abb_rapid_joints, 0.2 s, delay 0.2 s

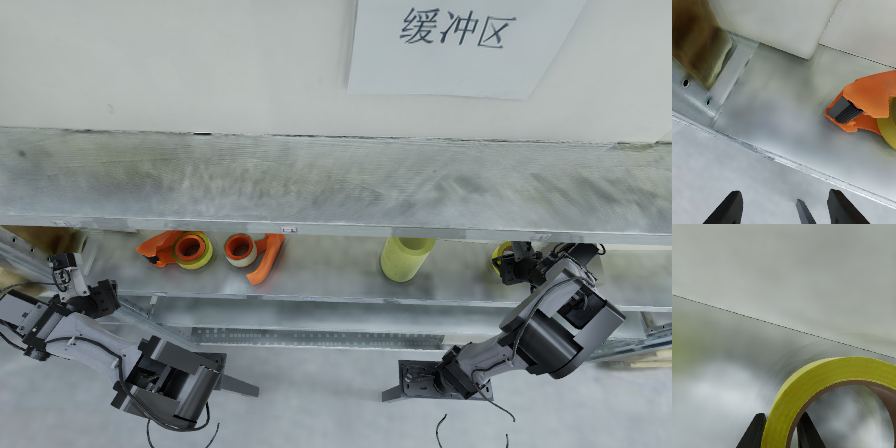R joints -47 93 49 -28 -32 -56, 287 -474 52, 57 20 -80, 26 -96 -5, 22. L joints 71 47 31 -41 33 40, 150 479 125, 66 25 -71, 36 -93 1, 56. Camera -80 -45 893, 48 0 -88, 3 -100 2
T_ROB_R: MoveAbsJ [-46.5,93.4,49.3,-28.3,-32.2,-56.1], vmax, fine, tool0;
T_ROB_R: g_MoveTo 22.0;
T_ROB_L: MoveAbsJ [70.8,47.0,31.3,-41.2,33.3,40.3], vmax, fine, tool0;
T_ROB_L: g_MoveTo 56.4;

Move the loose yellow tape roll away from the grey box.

T_ROB_R: MoveAbsJ [-46.7,91.8,48.6,-26.8,-31.9,-56.4], vmax, fine, tool0;
T_ROB_R: g_MoveTo 0.0;
T_ROB_L: g_MoveTo 56.7;
